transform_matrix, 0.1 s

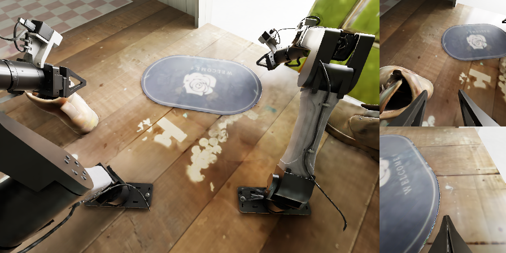R 574 -278 42, 49 55 -68, 73 -68 -2, 0. L 244 333 238, 67 -20 -71, -28 -96 1, 58. Camera -81 -4 546, 52 5 -85, 4 -100 -3
right matrix: 0.473 0.733 0.489 0.574 0.486 -0.680 0.549 -0.278 0.735 -0.023 -0.678 0.042; gripper: 0.000
left matrix: 0.688 -0.276 0.672 0.244 -0.189 -0.961 -0.202 0.333 0.701 0.012 -0.713 0.238; gripper: 0.058

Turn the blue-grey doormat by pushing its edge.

right matrix: 0.454 0.727 0.515 0.579 0.472 -0.686 0.553 -0.287 0.756 -0.007 -0.655 0.040
left matrix: 0.687 -0.276 0.672 0.244 -0.189 -0.961 -0.202 0.333 0.702 0.012 -0.712 0.239
